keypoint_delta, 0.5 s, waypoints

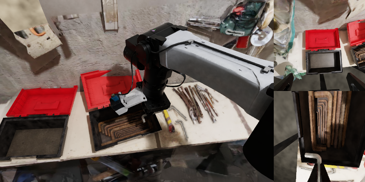R 39 452 242, -5 99 -15, -29 13 95, 6. L -363 255 211, 1 88 47, 100 -2 0, 95. Camera 555, 0 81 58, 100 -1 0

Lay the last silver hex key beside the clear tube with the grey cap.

R614518493508500502510500493 L500500500
